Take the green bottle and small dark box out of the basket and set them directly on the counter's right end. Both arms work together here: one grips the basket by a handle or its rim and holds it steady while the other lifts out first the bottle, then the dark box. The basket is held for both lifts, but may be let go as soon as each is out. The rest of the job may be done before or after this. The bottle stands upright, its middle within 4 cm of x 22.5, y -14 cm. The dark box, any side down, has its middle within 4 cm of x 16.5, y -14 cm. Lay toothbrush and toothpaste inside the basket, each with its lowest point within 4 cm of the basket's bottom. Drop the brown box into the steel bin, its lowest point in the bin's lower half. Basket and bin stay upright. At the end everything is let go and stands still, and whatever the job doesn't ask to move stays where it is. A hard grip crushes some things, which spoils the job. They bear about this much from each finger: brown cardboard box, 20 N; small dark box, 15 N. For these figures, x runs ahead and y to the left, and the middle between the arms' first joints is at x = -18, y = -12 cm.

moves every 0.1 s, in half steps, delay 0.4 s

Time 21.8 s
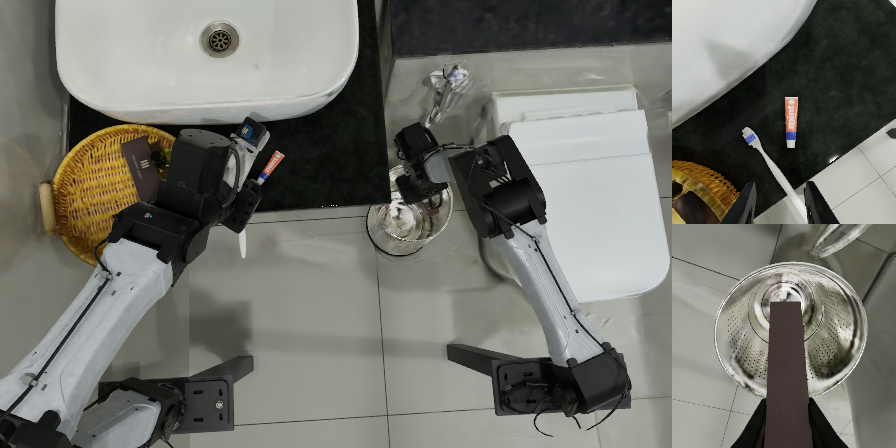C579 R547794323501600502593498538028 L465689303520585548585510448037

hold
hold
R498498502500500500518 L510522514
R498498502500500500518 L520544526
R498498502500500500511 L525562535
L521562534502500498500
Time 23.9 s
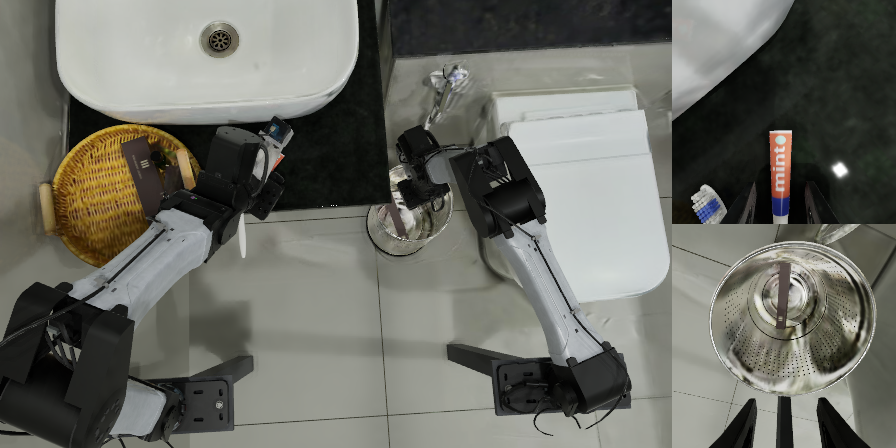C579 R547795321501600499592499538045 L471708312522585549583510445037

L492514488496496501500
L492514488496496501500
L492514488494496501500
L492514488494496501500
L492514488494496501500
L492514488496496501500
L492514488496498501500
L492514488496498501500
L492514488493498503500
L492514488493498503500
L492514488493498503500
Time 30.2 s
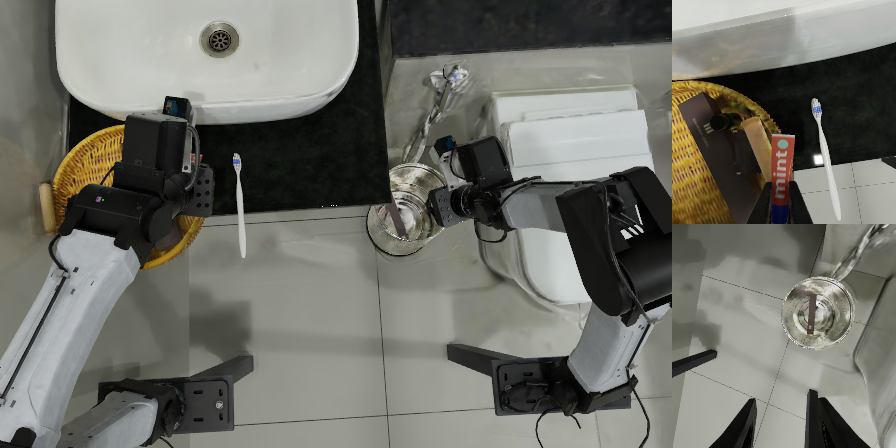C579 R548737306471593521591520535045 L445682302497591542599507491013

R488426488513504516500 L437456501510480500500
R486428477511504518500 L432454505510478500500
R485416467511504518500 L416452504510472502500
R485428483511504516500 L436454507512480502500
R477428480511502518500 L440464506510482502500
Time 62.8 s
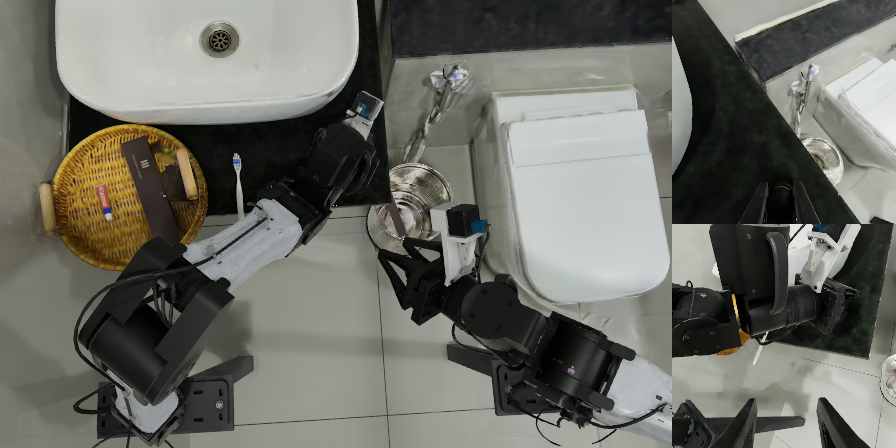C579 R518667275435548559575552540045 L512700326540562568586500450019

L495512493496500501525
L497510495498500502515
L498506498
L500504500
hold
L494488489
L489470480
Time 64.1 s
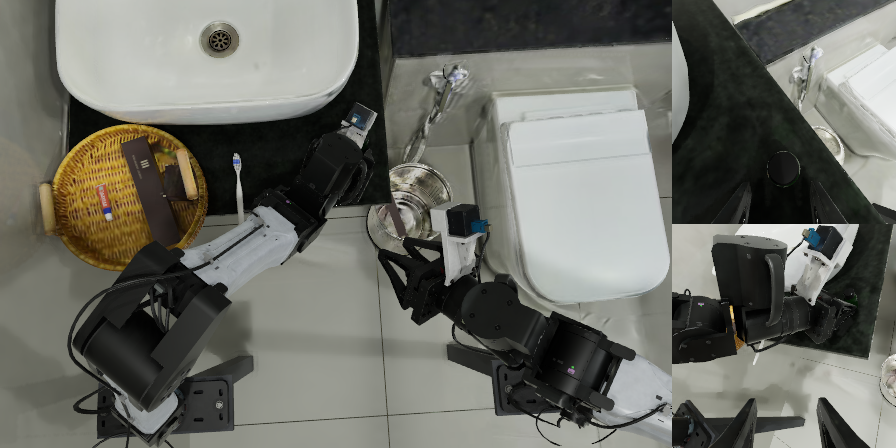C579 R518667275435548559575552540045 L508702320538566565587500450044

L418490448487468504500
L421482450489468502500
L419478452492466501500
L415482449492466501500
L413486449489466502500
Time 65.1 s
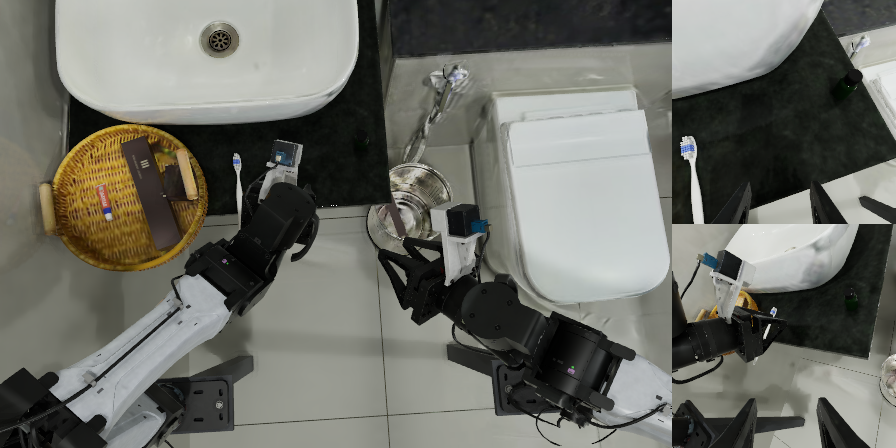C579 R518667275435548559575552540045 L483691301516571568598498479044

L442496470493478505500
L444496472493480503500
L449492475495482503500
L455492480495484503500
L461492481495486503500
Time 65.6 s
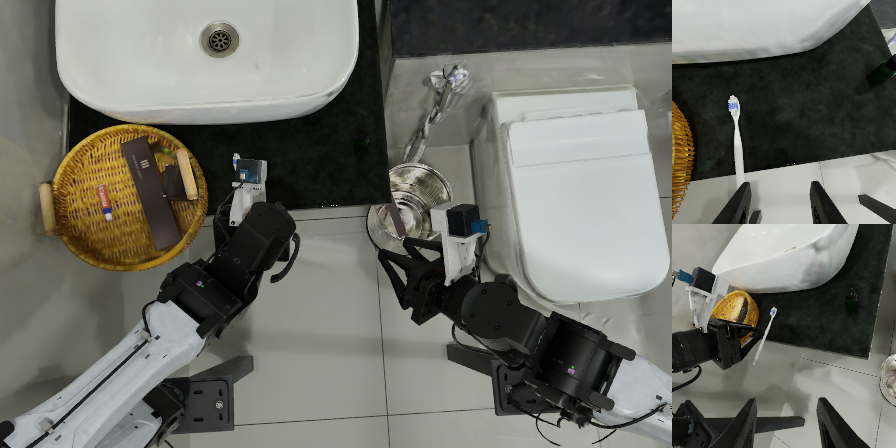C579 R518667275435548559575552540045 L472690293506575566600498494044

L462494483497486504500
L464494484497488504500
L464494484497488504500
L466492484498490502500
L471492489500490502500
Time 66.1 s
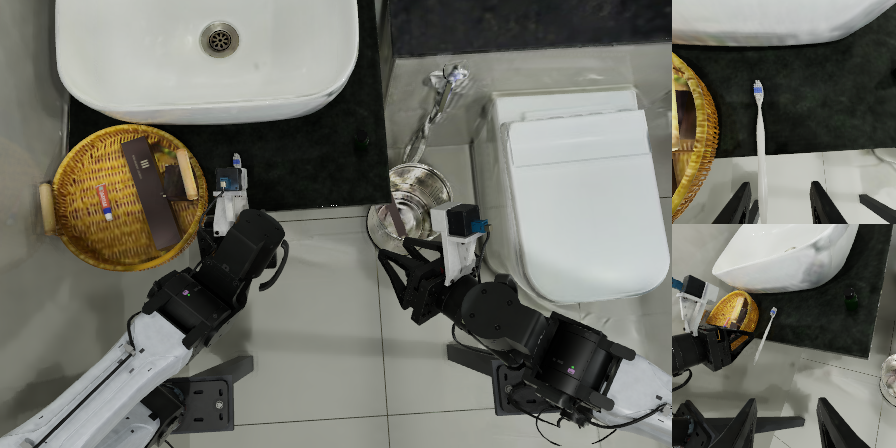C579 R518667275435548559575552540045 L466690290500577564600498502044

L477492492500492502500
L481492495499494504500
L483492495
L483492495
L485492495
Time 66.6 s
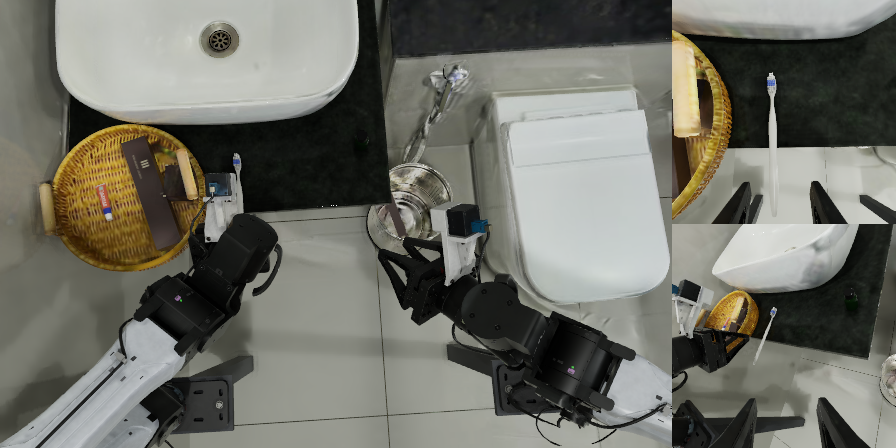C579 R518667275435548559575552540045 L463690288497577563600499506044

L484490497
L484490497
L486490498
L486490498
L486490498
L486490498
L486490498
L488490498
L492490501
L496492501
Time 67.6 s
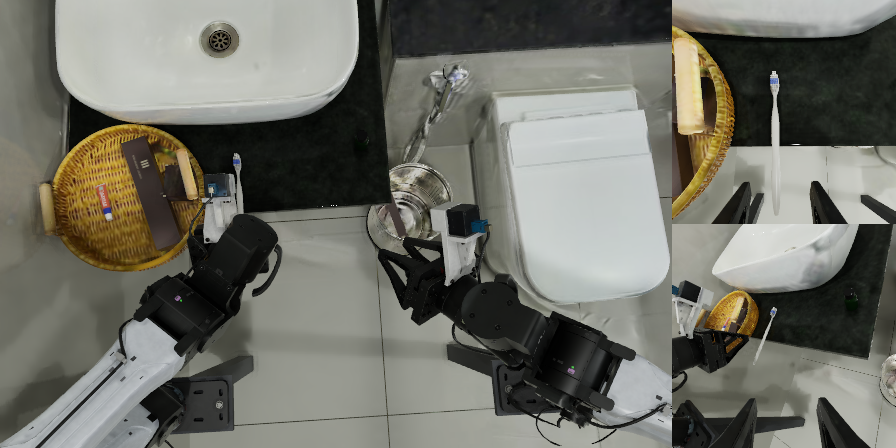C579 R518667275435548559575552540045 L463691288496578563600500507044

L498496502
L500496502
L502496502
L502496502
L502496502
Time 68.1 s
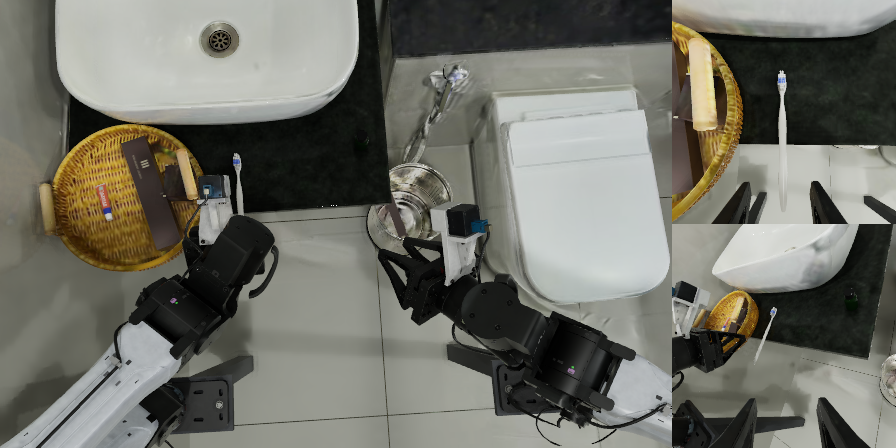C579 R518667275435548559575552540045 L461690287494578563600501508044

L502496502
L502496502
L502496502
L502496502
L502498502
L502498502
L501520520500500498488
L500542538500500498488
L500564551500500498493
L506574546
L513564541503508496500
L518548539505510495500
L517530531505510495500
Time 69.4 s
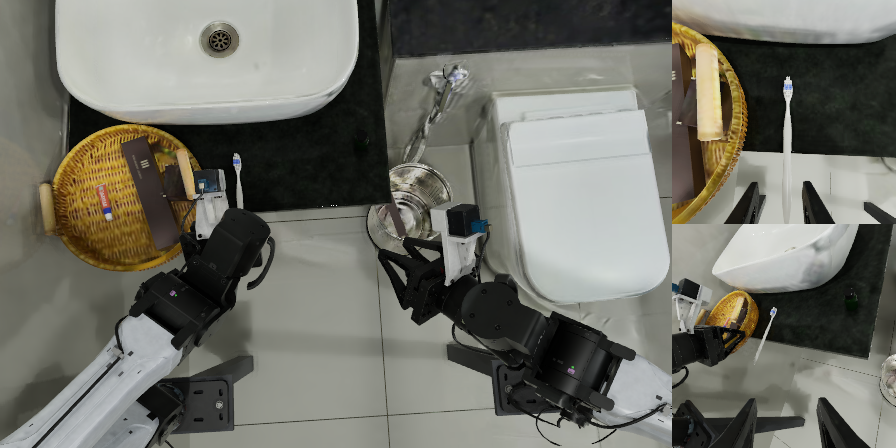C579 R518667275435548559575552540045 L459694291491578562599501512033

L515528519503508494500
L515530509503508494500
L512536502501506496500
L510538500498506498500
L510534502498506498500
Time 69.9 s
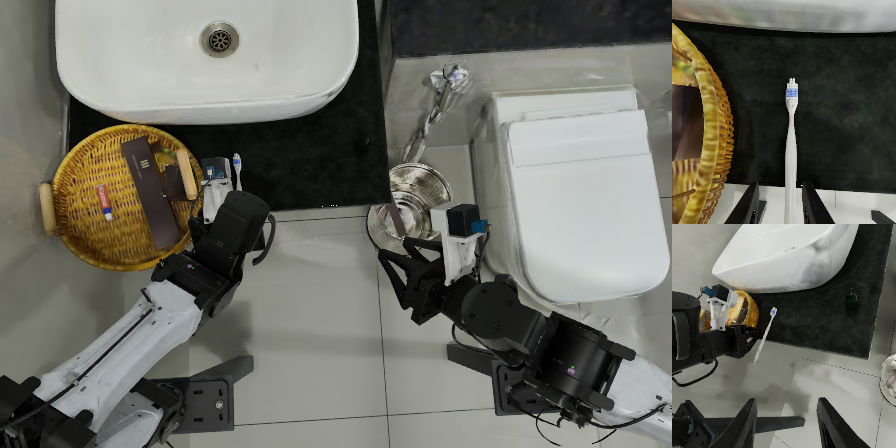C579 R518667275435548559575552540045 L458702297491578562599502512032

L510530502498506498500
L508532499498506498500
L509530497498506498500
L507526497498506498500
L507520497498506498500
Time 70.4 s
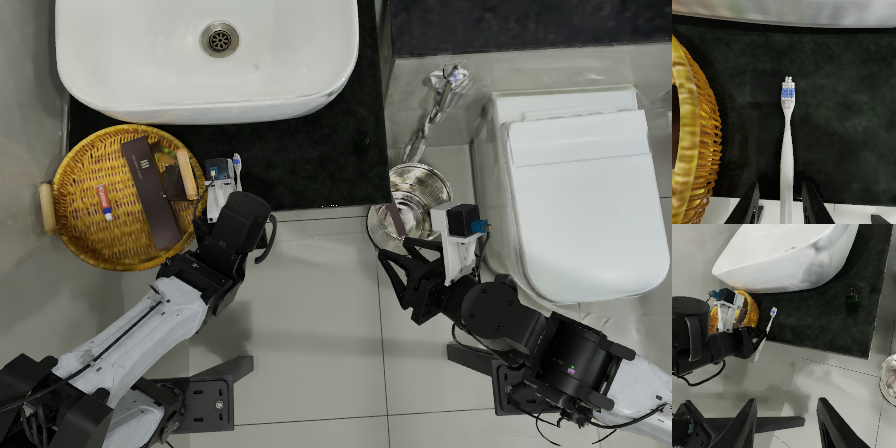C579 R518667275435548559575552540045 L459706298492577563599501511032

L509516497498506498500
L507516495496506499500
L507518493496506499500
L507518493496506499500
L507518493496506499500
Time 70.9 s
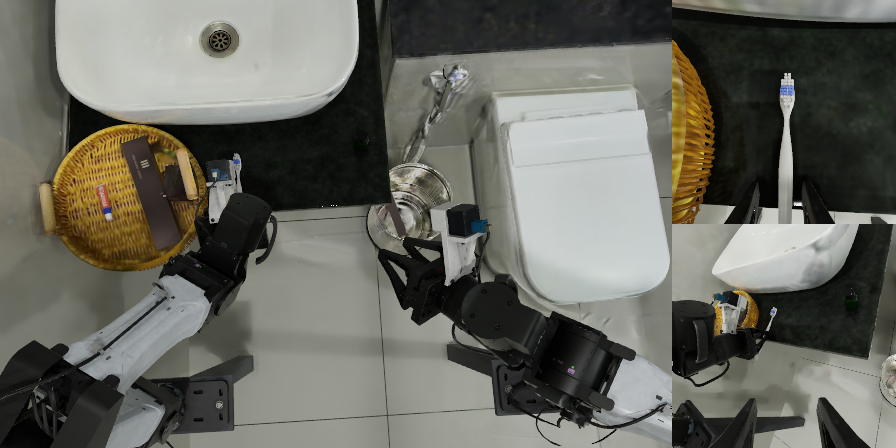C579 R518667275435548559575552540045 L459708298493577564599500511032

L507518493496506499500
L505518493496506499500
L505516493496506499500
L503514492496504501500
L503514492494504501500
L504514490494504501500
L502514490494504501495
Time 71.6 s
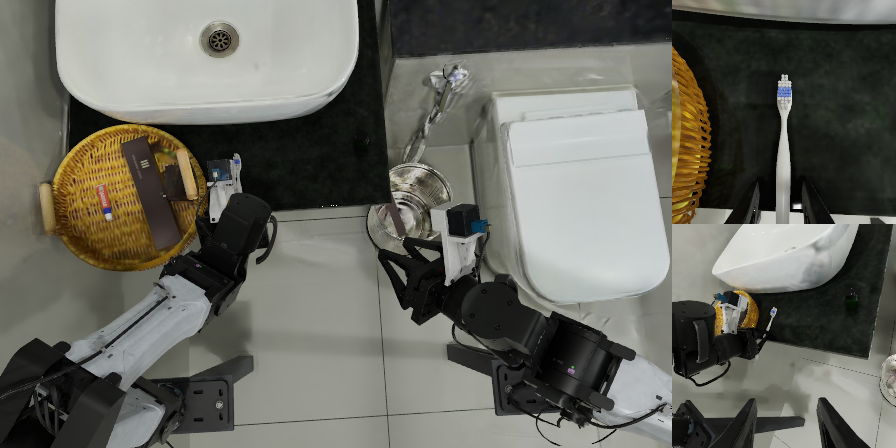C579 R518667275435548559575552540045 L460708299494576565599499510032

L502514490494504501495
L502514490494504501492
L502514490494502501492
L502514490494502501492
L502514490494502499492
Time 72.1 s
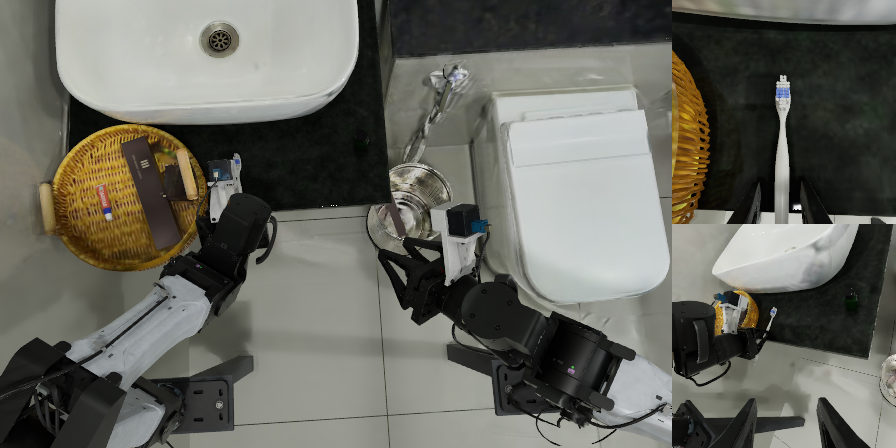C579 R518667275435548559575552540045 L460708299494576565599499510029

L504514490494502499492
L504514490494502499493
L502514490494502499494
L502514490494502499495
L502514490494502501495
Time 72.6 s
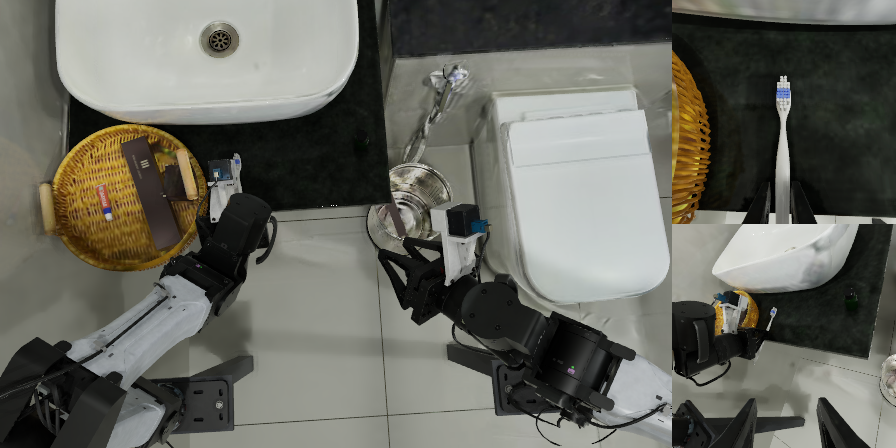C579 R518667275435548559575552540045 L460708299494576565599500510015

L502514490494502501495
L502514490494502501495
L502514490494502499506
L502514490494502499500
L502514490494502499500
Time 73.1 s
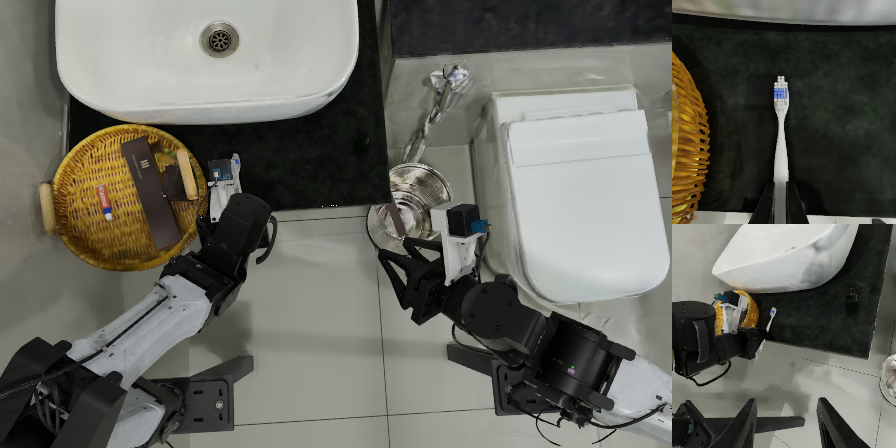C579 R518667275435548559575552540045 L460708299494576565599500510009

L502514490494502501500
L502514490494502501500
L502514490494502501500
L502514490494502501500
L500514490494502501500
L504494490500502498500
L508474491507502493500
L510436488512502490500
L510400490516500489500
L506366491512496490500
L498358486501494494500
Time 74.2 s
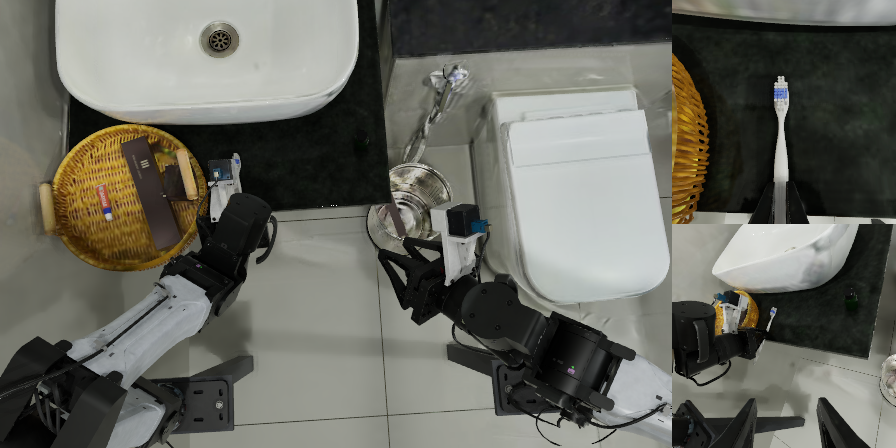C579 R518667275435548559575552540045 L460708299494576565600499510009

L464372484490490500500
L429398476479488503500
L401448471473488506500
L397480472472492507500
L409496476475498506500
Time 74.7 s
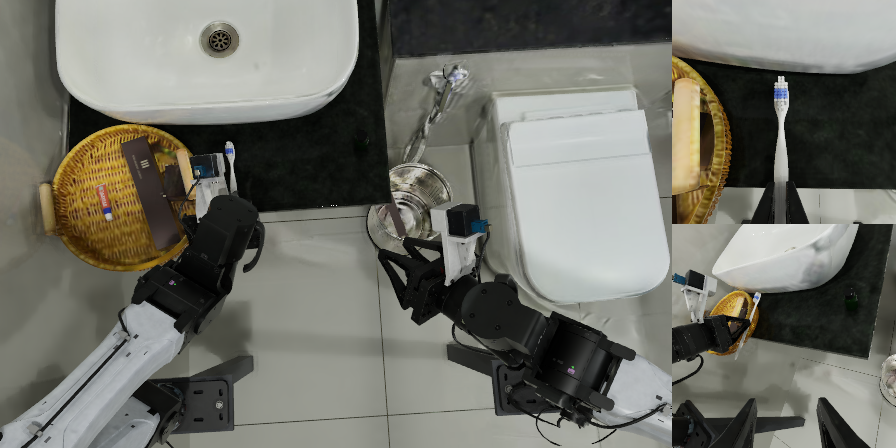C579 R518667275435548559575552540045 L461688298499570571599491509009

L419492484481502503500
L424480495488502500500
L427474502492502501500
L426476506492504501500
L424482507490504500500
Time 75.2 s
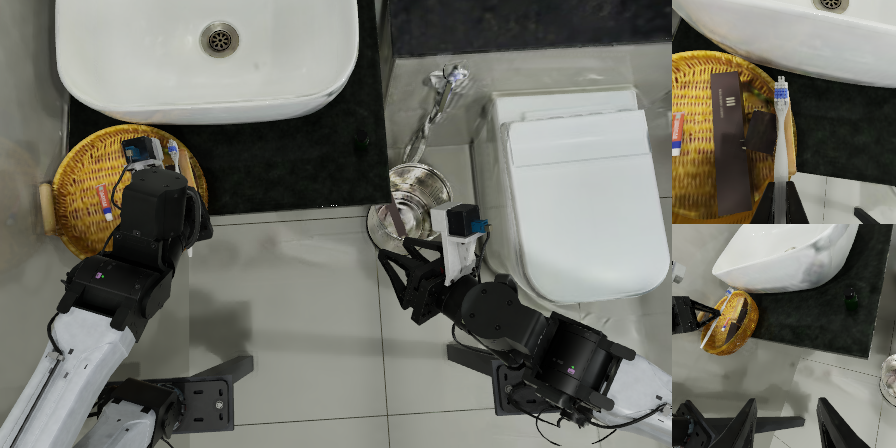C579 R518667275435548559575552540045 L440681295490581558597496523009

L424488507490504500500
L436510507492504501500
L445528511494506501500
L457534513496506501500
L475546518502506502500
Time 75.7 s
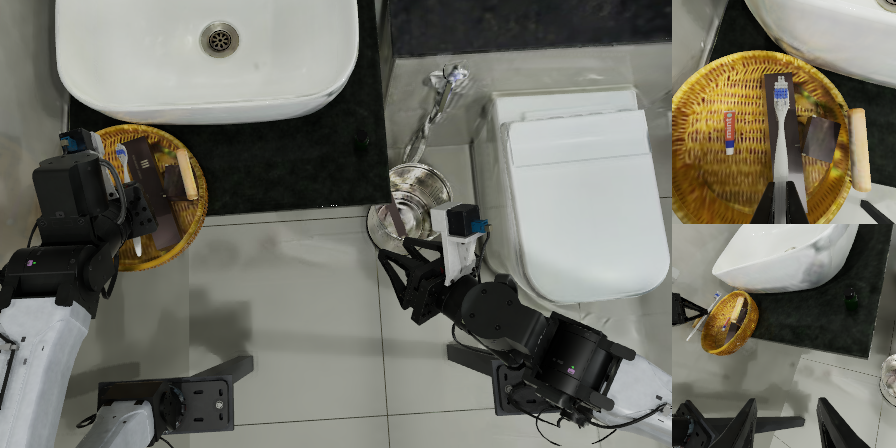C579 R518667275435548559575552540045 L423680295487585551596497528009

L491548517506506503500
L499546518508506503500
L498534522510504502500
L498514526512502502500
L496508524512502502500
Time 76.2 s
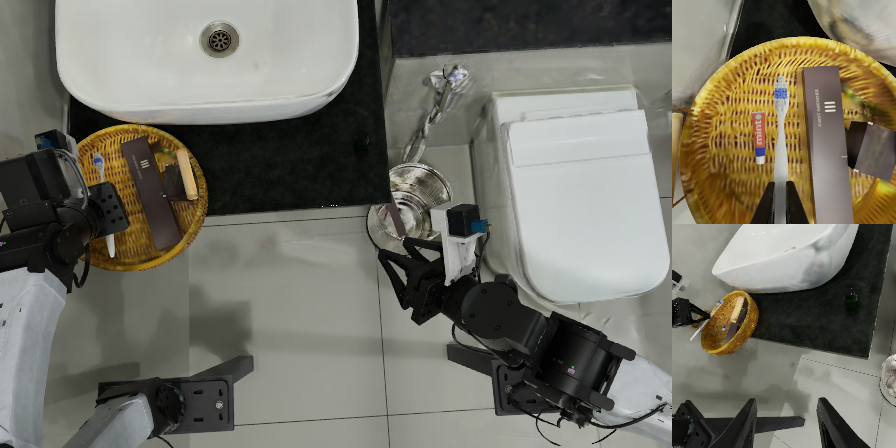C579 R518667275435548559575552540045 L413689295487589544596499529009

L496506522510502502500
L497510516508502501500
L498512514508502501500
L498510512508502501500
L498508514508500501500
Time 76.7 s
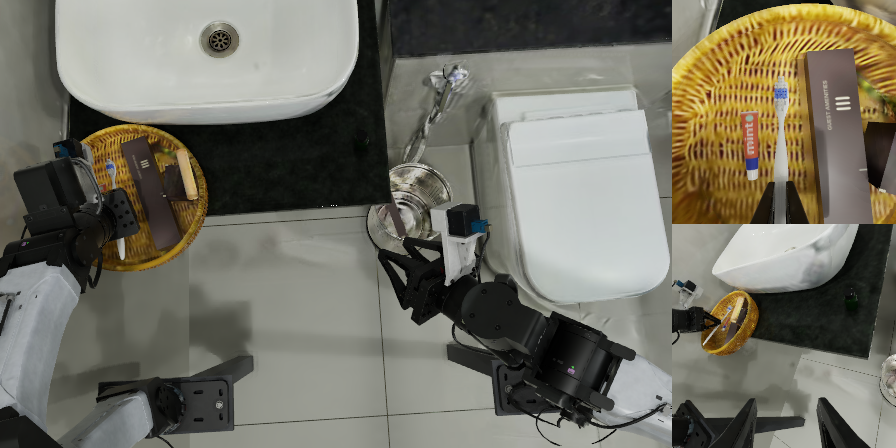C579 R518667275435548559575552540045 L413698296488589544596499528009

L498506514506500501500
L498504514506500503500
L498498512506500501500
L498494510506500501500
L499494508
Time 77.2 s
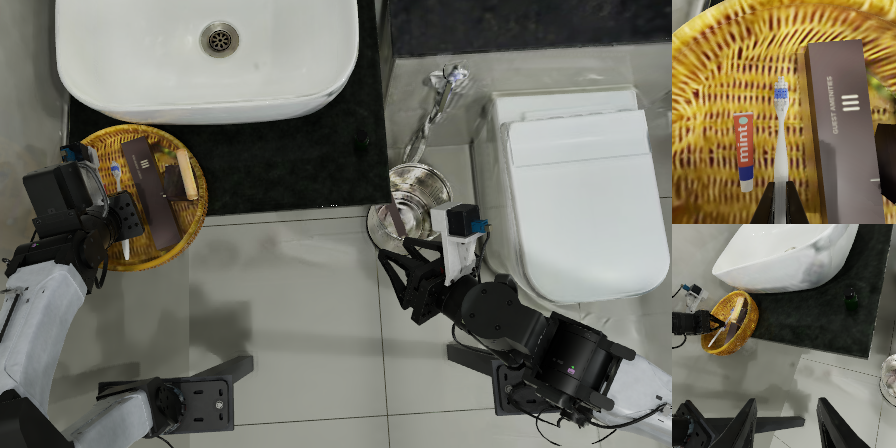C579 R518667275435548559575552540045 L413702296488589545596499527009

L499494508
L499494508
L499494508
L499494506
L499494506
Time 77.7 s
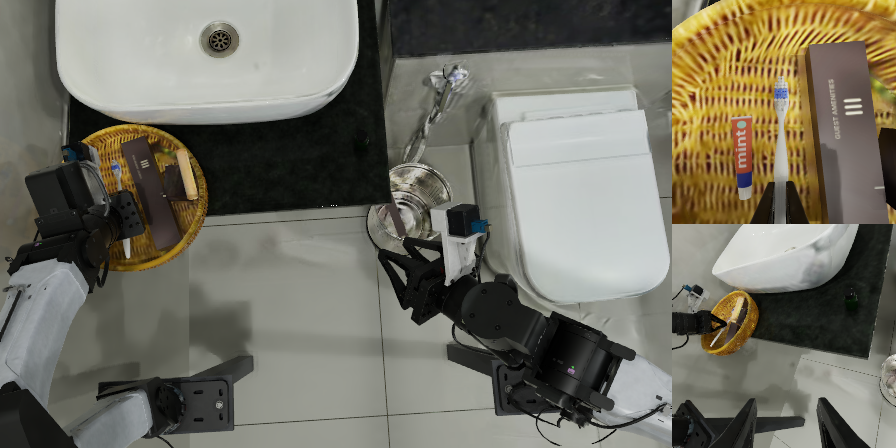C579 R518667275435548559575552540045 L413703296488588545596499527009

L499494506
L499494506
L499494506
L499494506
L499494506
L499496504
L499496504
L499496504
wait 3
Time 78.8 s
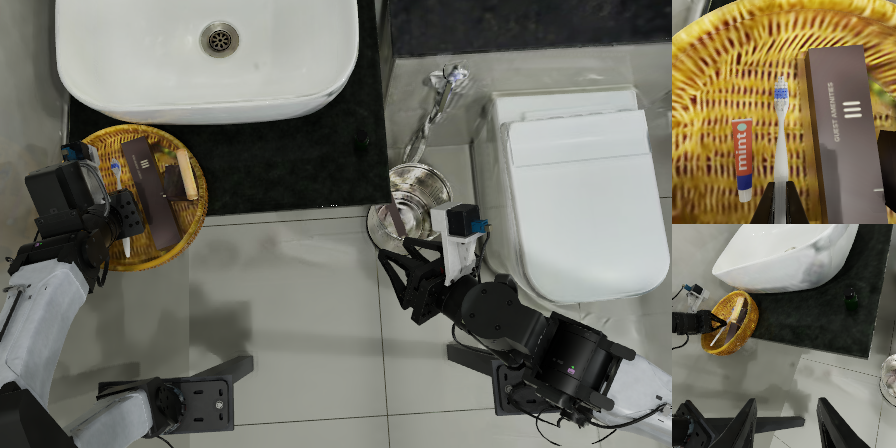C579 R518667275435548559575552540045 L413702297488588546596499527009

hold
hold
L500498502502500500519
L500498502502500500519
L500498500500500500512
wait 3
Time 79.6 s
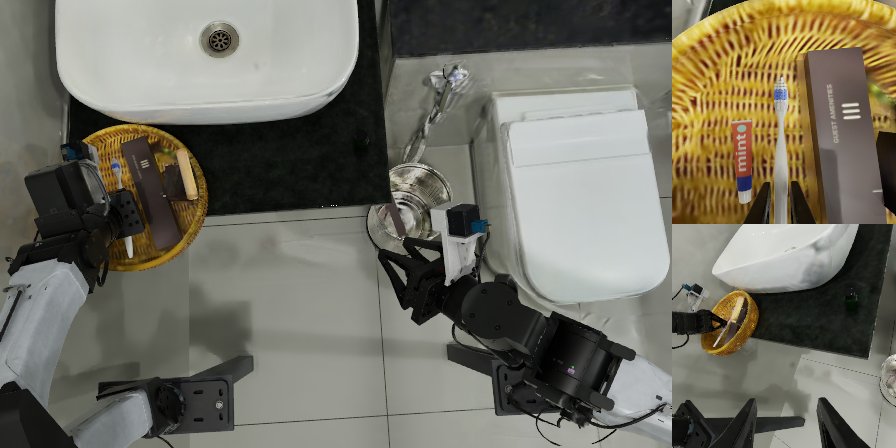C579 R518667275435548559575552540045 L413702297488588547596499527022

R474504508500502500500 L501478496
R449508516500506500500 L501458492
R423508523502508502500 L505438493500506500500
R412500528503510505500 L507422497504514503500
R411490532505514509500 L509424495502520502500
R409486533506514511500 L512444492498526502500
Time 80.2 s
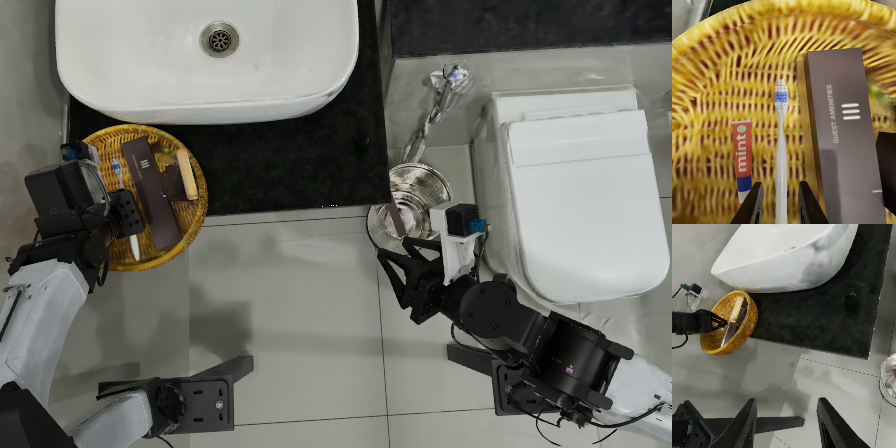C579 R517668275436549559576552539045 L413702297488588546596499527027

R410490531506514511500 L515460492496532499500
R411496532505514509500 L519468493496536499500
R412498530503514507500 L519470497498540500500
R412500530503514507500 L520468501500540500500
R412506528503514505500 L520470503502542500500
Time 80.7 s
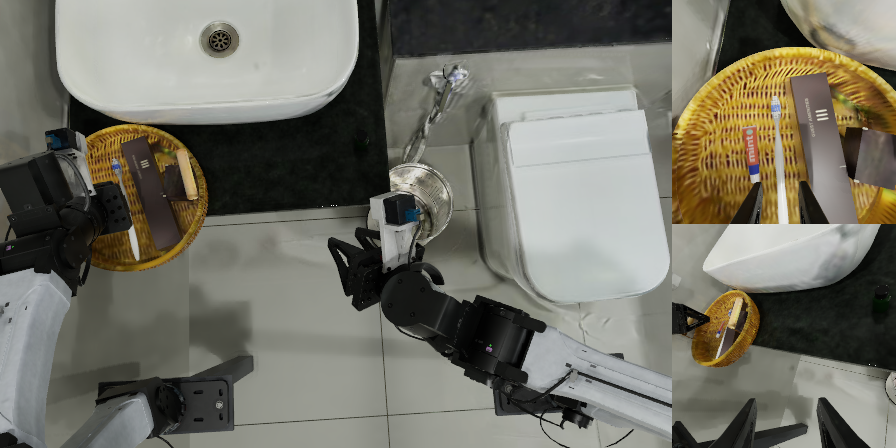C579 R500672279440551562579550536045 L414689298491586550598499518027

R414512528502514502500 L521472506500542500500
R414516526502514500500 L522476504500542500500
R418518527500514500500 L521478506500542500500
R423526525500512498500 L522484504498542500500
R425534526499512496500 L522484504498542498500
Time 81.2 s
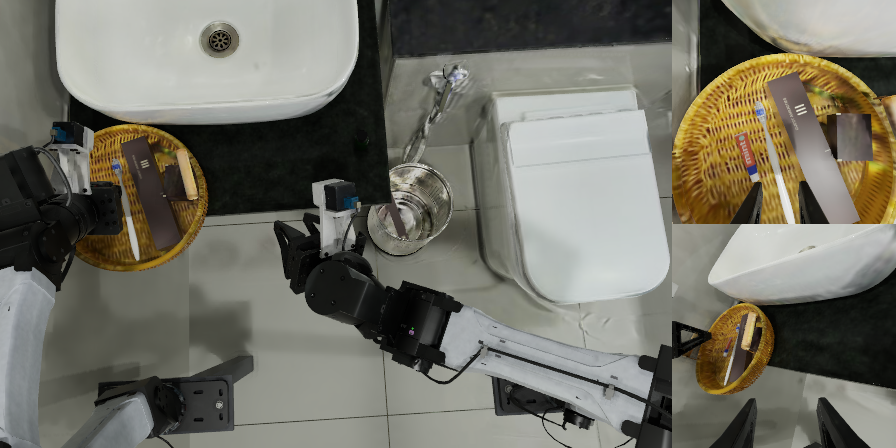C579 R482672285443548566580552531045 L416685298502586550600499497027

R427540526499510494500 L522482504498542498500
R428546528497508491500 L522480502498542498500
R432552531497506491500 L522480500498542498500
R434556533497504491500 L524482500498542498500
R461552524498504489500 L526480500498546498500
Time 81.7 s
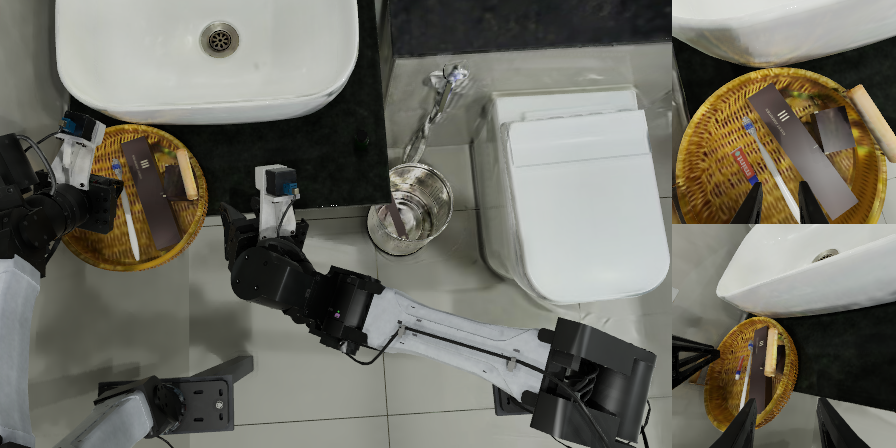C579 R463673291446545571580554526045 L418681300513586549596501474027

R486544512498502489500 L528478501499552496500
R504532503498502489500 L528476501499556496500
R504524501499502492500 L531476499499558496500
R504524503499502494500 L533476495499560496500
R504522503499502494500 L536476492499560496500
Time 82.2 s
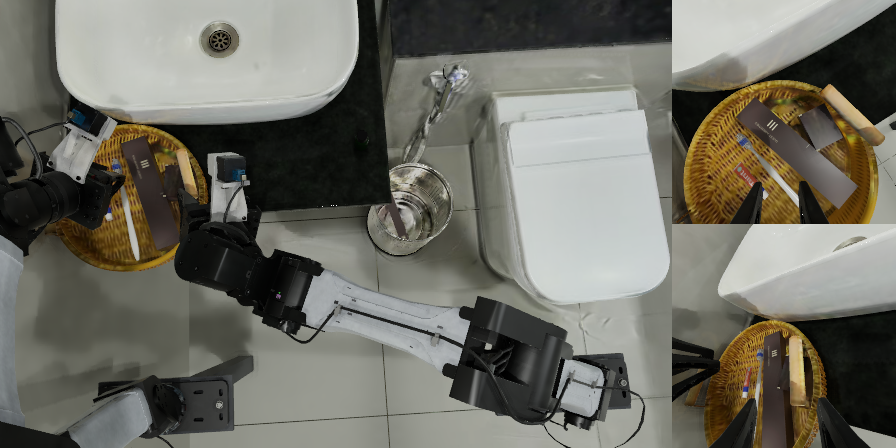C579 R449678297447545572580555525045 L421677302523586545587502451027

R504522503499502494500 L536478490497562493500
R502522502499502494500 L538480490495562493500
R504522503499502494500 L538482488495562493500
R504522503499502494500 L541484485495562493500
R502522502499502494500 L541488483495560493500
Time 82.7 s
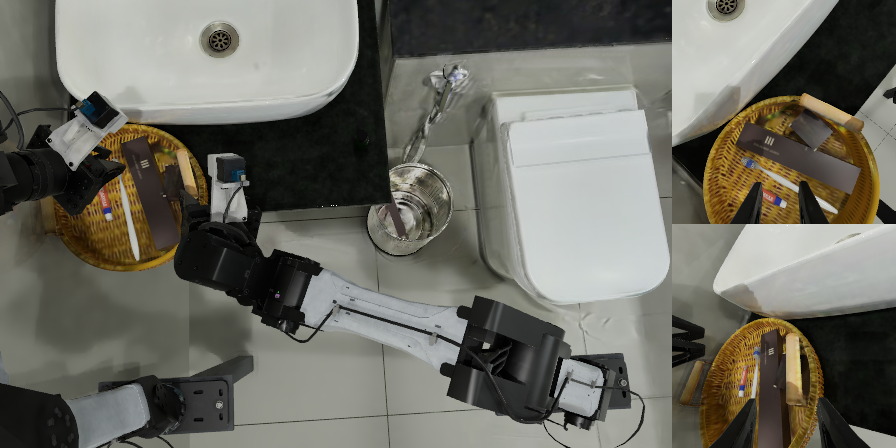C579 R449679297447546571581554525045 L423672305536586537566505425028

R504522503499502494500 L546494481493562493500
R502522502499502494500 L542504479493552491500
R504522503499502494500 L537510476491542490500
R504522503499502494500 L533512473491534490500
R504522503499502494500 L530510479493530491500
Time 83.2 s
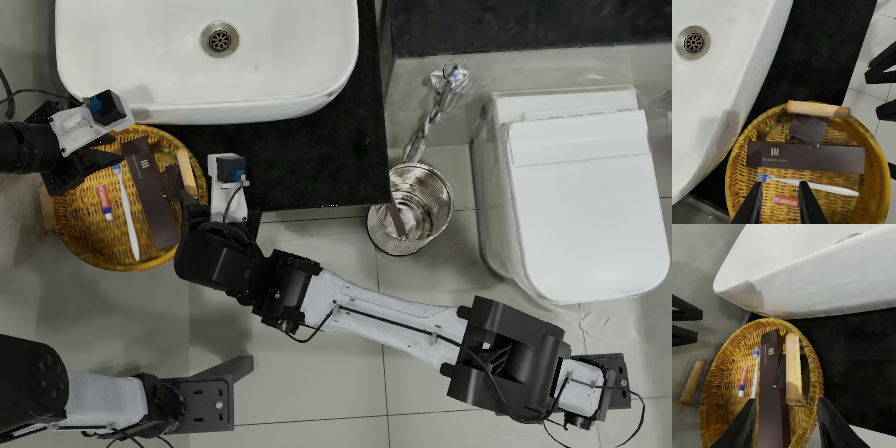C579 R449679297447546571581554525045 L425669308544586525537507408028

R502522502499502494500 L529510483493528491500
R504522503499502494500 L527506484493520491500
R502520502 L525502484493514491500
R502520502 L523498484491508490500
R502520502 L521496483491506490500
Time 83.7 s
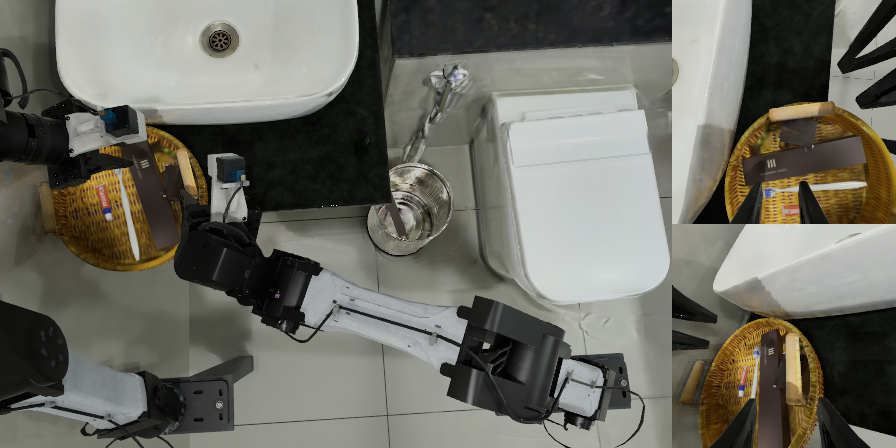C579 R449679297447546571581554525045 L427672307548587514515507401028

R502520502 L521496483491504490500
R502520502 L521496485491504490500
R502520502 L521496485490504490500
R502514502 L521496485490504490500
R502506500 L521496485490504490500
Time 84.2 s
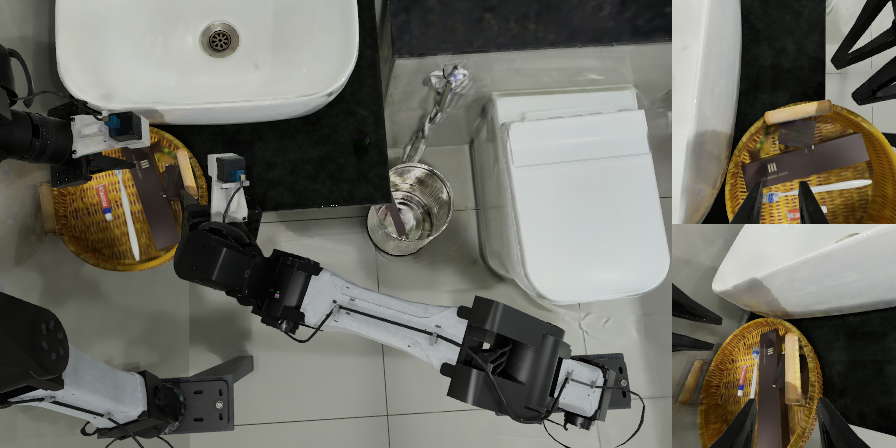C579 R449679297448547571581553524045 L428673307549587512509508401028

L521496485491502490500
L521496483491502490500
L521496485491502490500
L521496485491502490500
L521496485491502490500
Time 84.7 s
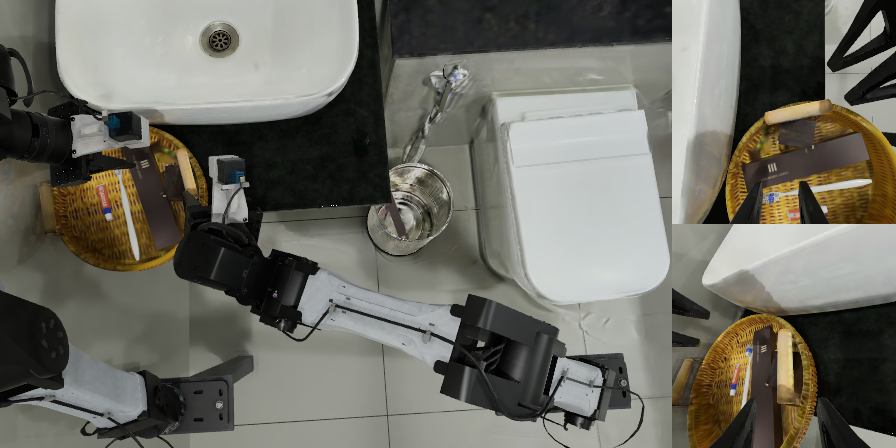C579 R450682297449548572582551524045 L428673307549587511509508401028

L521496485491502490500
L521496485491502490500
L519498485491502492500
L514498488493502495500
L509500493494502497500
L505500497
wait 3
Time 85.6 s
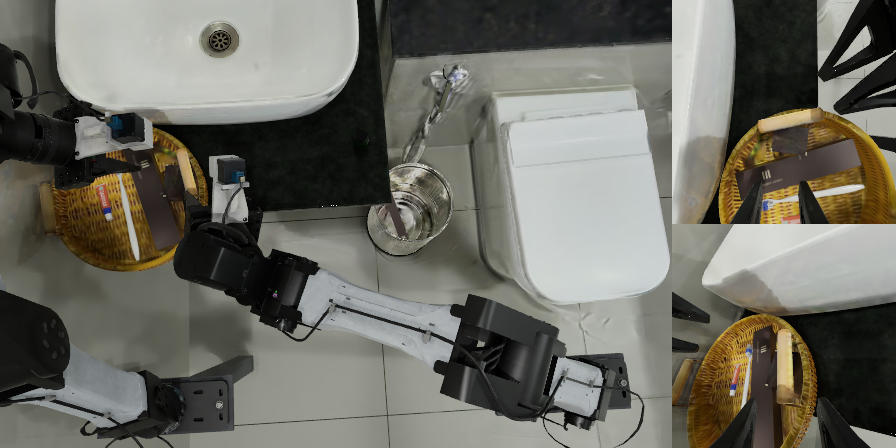C579 R450682297449548572582551524045 L430673306551585508508505400028

hold
R490510509 L502500500500500498540
R481518515500498500500 L502500498500500498540
R477524518 L500500498500500500526
R477528518 L500502498500500500506
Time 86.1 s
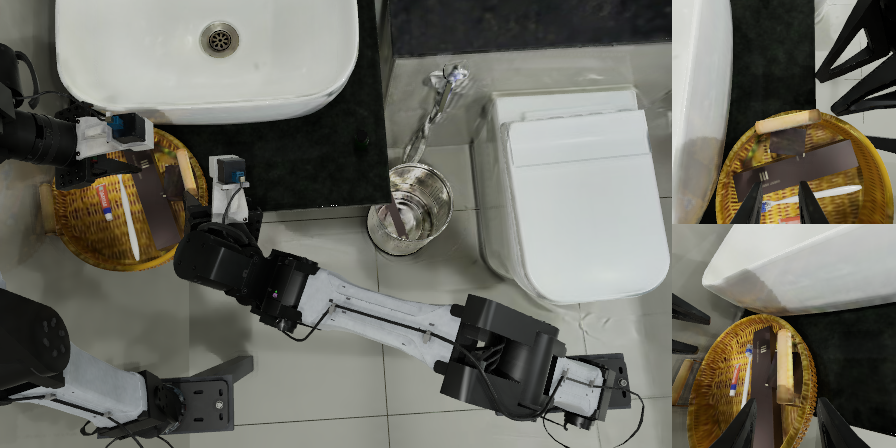C579 R450682297449548572582551524045 L430673305552585507508504400028

R479524515
R478516510
R478512510502494502500
R478512508502494502500
R478514510502494502500
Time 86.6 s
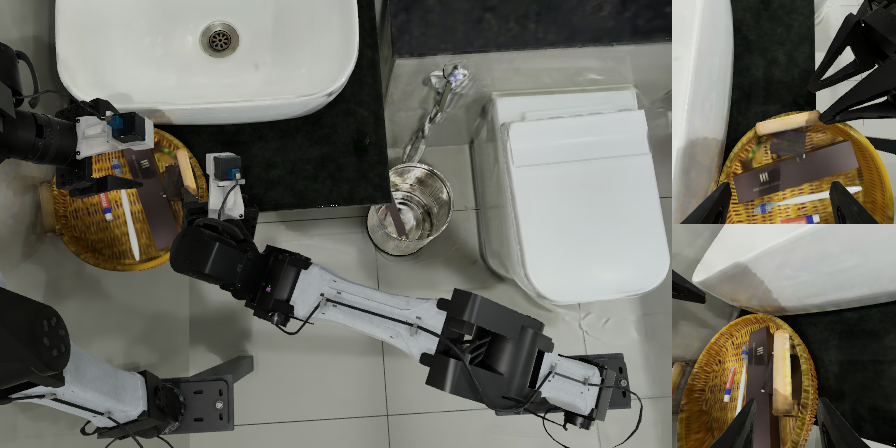C579 R447686299451549572583551523045 L431673305552585507508504400072

R478514508
R483508505
R487504504
R487500504
R489500502
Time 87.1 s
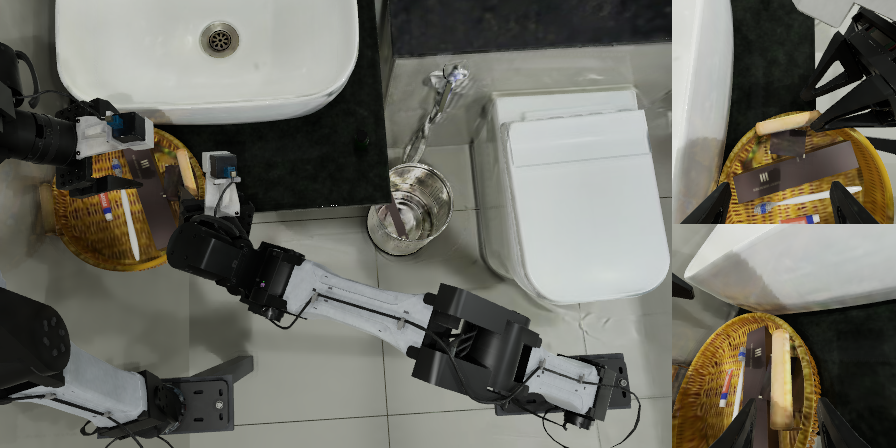C579 R445688300450548572583551523045 L431673305552585507508504400072

R489500502
R489502502
R489502502
R489504502
R489504502
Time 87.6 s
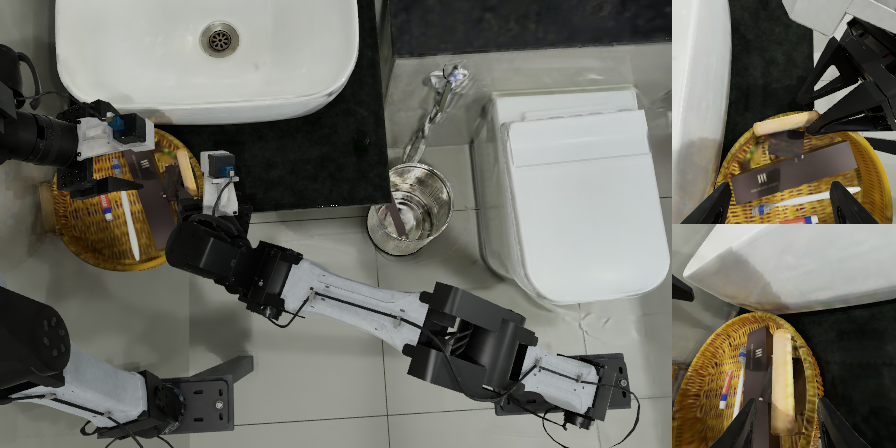C579 R445689301450548572582552523045 L431673305553585507508503400072

R489504502
R489502502
R489502502
R491502503
R494502501
R493502503
R496502501
R496502501
R496502499
R496502499
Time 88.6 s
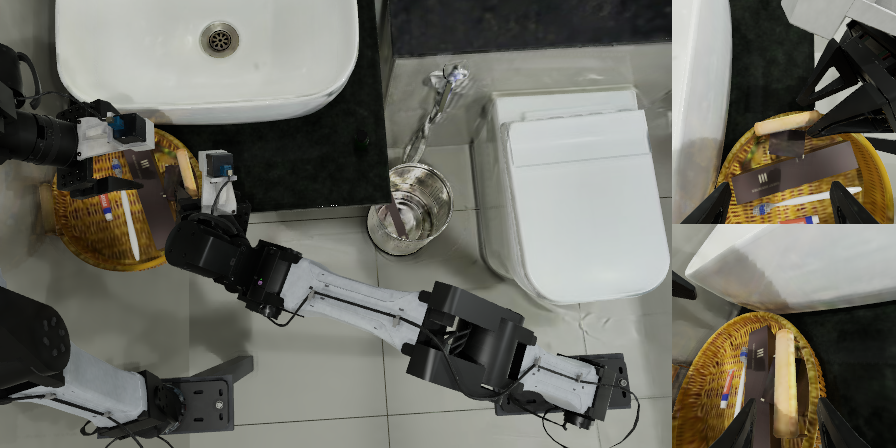C579 R444689301449548571582552524045 L431673305552585507508503400072

R496502499
R496502499
R496502499
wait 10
R500502502500500500495 L502524500499500494500
R499504504500500500495 L506548499500500486500
R499504504500500500494 L510572500499498480500
R500504502498500500494 L513584506502498476500
R500502500500500500494 L508582515506498475500
R500500500500500500494 L505584519506498477500
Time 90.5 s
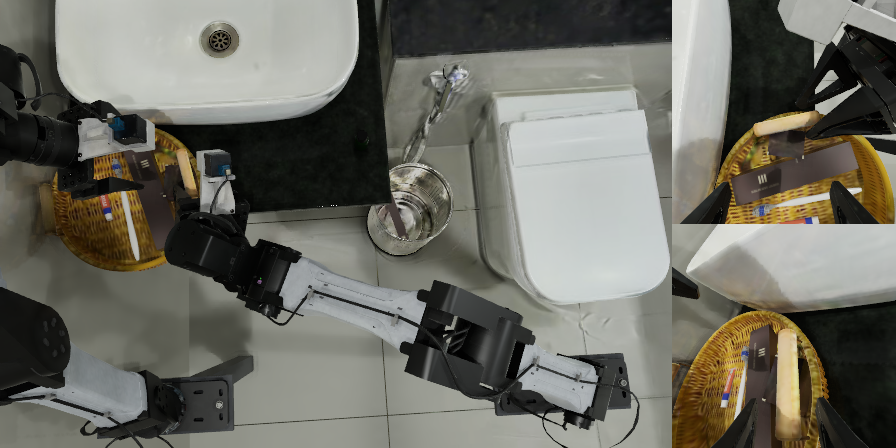C579 R443689301448548571582552525041 L432676304554584506507502400072

R500502498500500500494 L505578519503498480500
R500502498498500498494 L506570515503498484500
R502502498498500498494 L506558513502498486500
R502502498498500498494 L502542511502498490500
R504506499498500498494 L500538510499498492500
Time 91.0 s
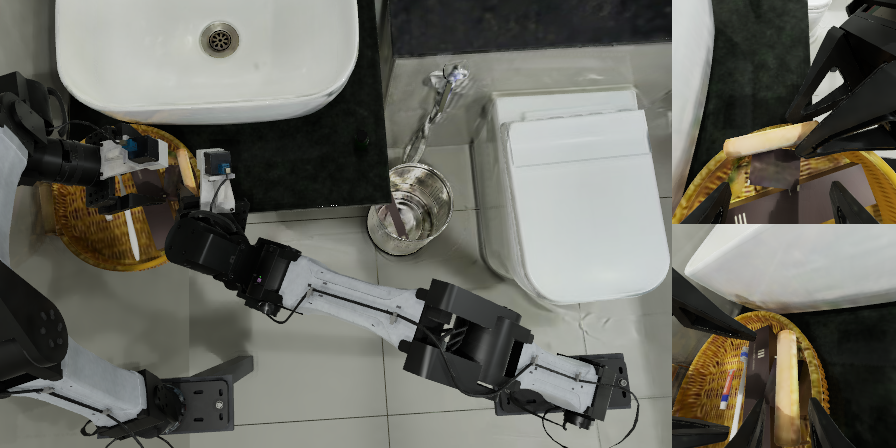C579 R443689301448547571582552525030 L435690303565576506508501400072

R504506499498500498494 L501536506499498494500
R504506499498500498494 L504538503497498495500
R503504496498500498494 L504540501495498495500
R503504496498500498494 L506538503495498495500
R503504496498500498495 L506540503493498495500
